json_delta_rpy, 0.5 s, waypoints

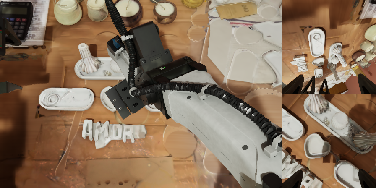R 335 -44 91, 42 28 -86, 62 -78 5, 93. L 338 196 179, 34 -26 -90, 94 9 32, 91. Camera 43 -66 625, 46 1 -89, 1 -100 0

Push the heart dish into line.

{"right": {"position": {"x": 1.7, "y": 27.3, "z": -10.7}, "rotation": {"roll": 0.9, "pitch": 2.9, "yaw": 5.1}}, "left": {"grip": 0.98}}
